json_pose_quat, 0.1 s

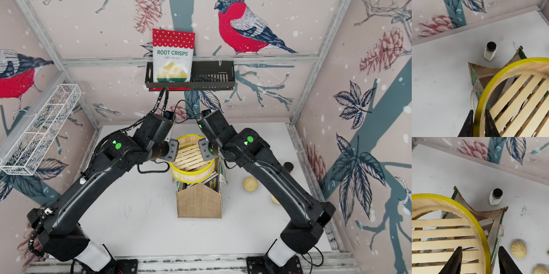R 317 -76 347, 64 23 -73, 35 -94 1, 40. L 322 55 342, 64 -25 -73, -36 -93 0, 11. Camera -121 -58 912, 64 -1 -77, -2 -100 -1
{"right": {"position": [0.317, -0.076, 0.347], "rotation": [0.058, -0.916, -0.168, -0.360], "gripper": 0.040}, "left": {"position": [0.322, 0.055, 0.342], "rotation": [0.069, 0.914, -0.170, 0.361], "gripper": 0.011}}

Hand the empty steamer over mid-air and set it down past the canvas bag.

{"right": {"position": [0.312, -0.085, 0.342], "rotation": [0.044, -0.922, -0.177, -0.342]}, "left": {"position": [0.316, 0.050, 0.350], "rotation": [0.084, 0.904, -0.204, 0.365], "gripper": 0.000}}
